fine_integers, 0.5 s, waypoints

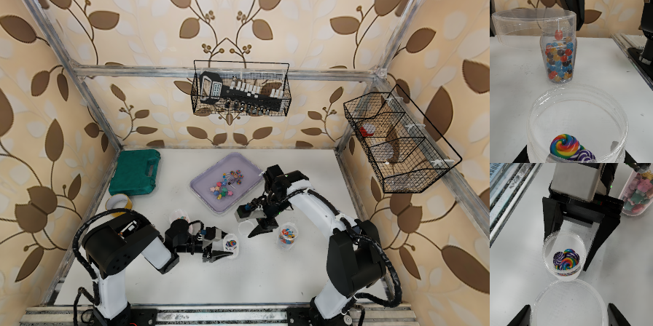R 244 -79 154, -26 66 -71, 93 37 0, 55. L 214 -19 73, 1 -99 -16, -100 -2 1, 55. Camera -61 -50 850, 64 -3 -77, -1 -100 2
24373,-7945,15387,-13670,-20121,-5613,5497,21362,-1858,7285,13446,-13171,11316,5511

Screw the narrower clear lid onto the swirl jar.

24104,-7690,15777,-13467,-20001,-5700,3770,21369,-1864,7289,13465,-13168,11292,3864
